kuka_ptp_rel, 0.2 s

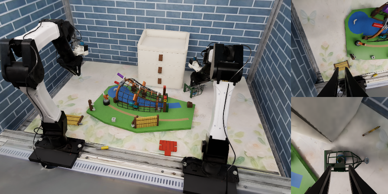R joints 2 122 93 -36 -17 -33, 500 -243 75, 39 31 -87, 61 -79 -1, 41. L joints 7 79 77 -74 6 22, 272 325 209, 24 -7 -97, -27 -96 1, 16. Camera -467 -153 704, 77 15 -62, 20 -98 0

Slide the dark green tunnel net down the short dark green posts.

R: GRIP(0.0)
L: GRIP(15.1)
